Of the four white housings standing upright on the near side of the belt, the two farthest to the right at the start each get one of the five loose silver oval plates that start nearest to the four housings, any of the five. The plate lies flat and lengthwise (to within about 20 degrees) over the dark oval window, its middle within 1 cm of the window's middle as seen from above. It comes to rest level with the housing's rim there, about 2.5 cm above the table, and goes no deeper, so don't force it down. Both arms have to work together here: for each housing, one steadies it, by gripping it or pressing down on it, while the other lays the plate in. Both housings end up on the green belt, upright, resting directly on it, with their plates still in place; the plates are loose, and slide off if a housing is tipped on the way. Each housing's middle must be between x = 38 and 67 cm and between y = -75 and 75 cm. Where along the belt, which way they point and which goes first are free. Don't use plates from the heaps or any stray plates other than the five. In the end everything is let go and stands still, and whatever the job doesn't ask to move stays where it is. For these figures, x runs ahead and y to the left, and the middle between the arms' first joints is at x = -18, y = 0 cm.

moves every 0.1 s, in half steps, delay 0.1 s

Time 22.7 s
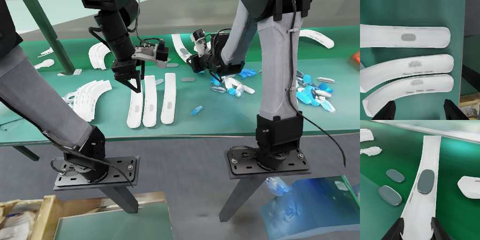C550 R510605427448535578583499556037 L469585359519598497495498400061

R480512527
R479514521
R479514519
R477514519502496504490
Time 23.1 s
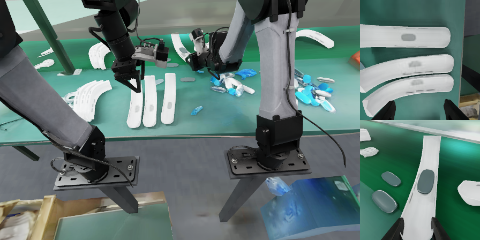C550 R509605431448535578583500556037 L469585359519598497495498400061

R475512521502496504490
R477510519
R481506515504496504490
R485504511
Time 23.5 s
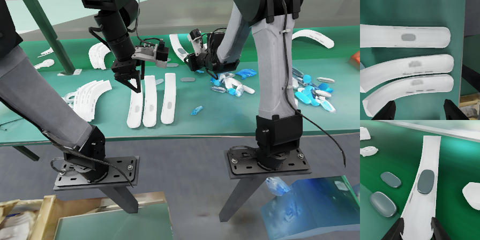C550 R507607433447536577582500557037 L469585359519598497495498400061

R485506509
R485504509
R485502509
R487498509
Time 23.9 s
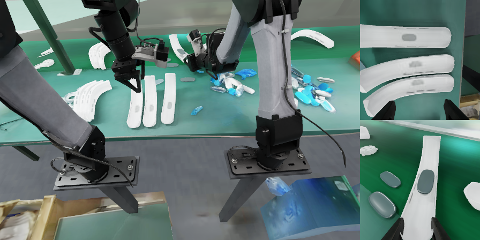C550 R507608433447536577582500557037 L469585360519598497495498400061

R492492508
R494492504
R496492502
R496492502
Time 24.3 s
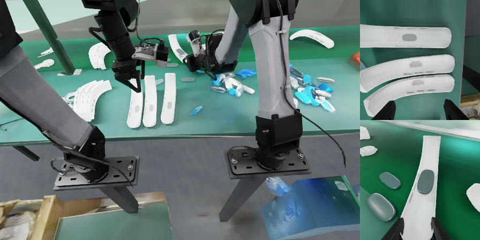C550 R506608434447535577582500557037 L469585360519598498495498400061

R498494500
R498496500
hold
hold
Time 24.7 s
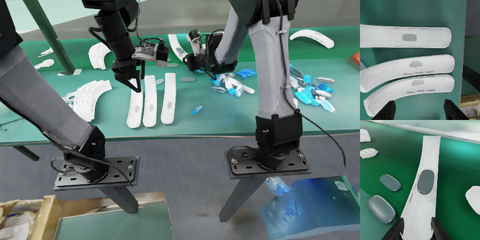C550 R506607434446534577582500557037 L469585360519598498495498400061

hold
hold
hold
hold
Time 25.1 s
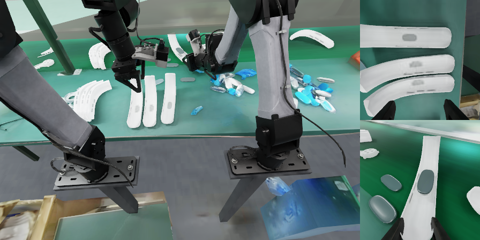C550 R505607434446533577582500558037 L469585360519598498495498400061

hold
R500504506
R499508512
R499514516
R501518516
R503514510498500498517
R504510504498500498517
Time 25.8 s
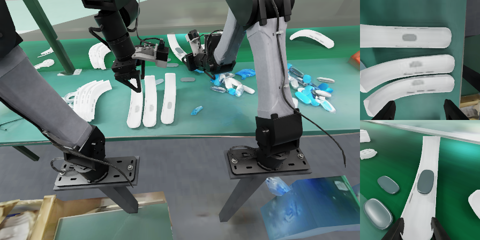C550 R505609437445533577582500558037 L469585360519598498495498400061

R504506500498500498516
R504508498
R506508498
R506508498
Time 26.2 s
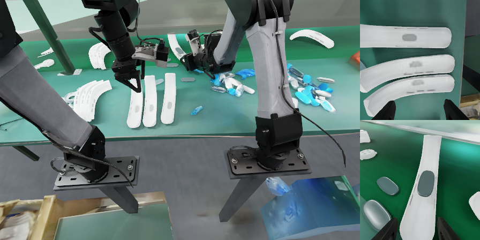C550 R504608437445532577581500558053 L469585360519598498495498400061

R513494487
R520478473
R533462452496504498500
R544442436498506498500
R545426438502508498500
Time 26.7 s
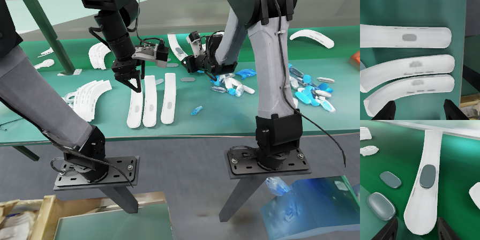C550 R506608433445535576582501558053 L469585360519598498495498400061

R541418444504516500500
R537424444500524498500
R537428442496532498500
R534446456496530498500
